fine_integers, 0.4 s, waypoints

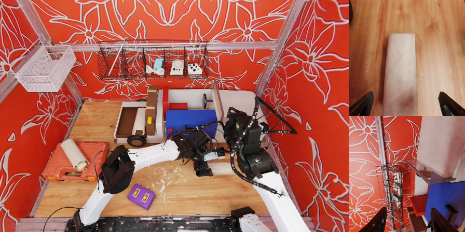R 330 -268 332, 96 -2 -27, -27 -1 -96, 62. L 243 -209 80, -3 -61 -79, -100 -1 5, 87. Camera -127 -54 874, 65 1 -76, 0 -100 -1
33021,-26822,33154,-14086,14198,-10868,6152,24284,-20880,7970,18554,-18076,5770,8744

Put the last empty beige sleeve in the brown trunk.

33404,-26201,32616,-14223,14070,-10587,6242,24643,-21107,8356,18293,-18303,5892,8718
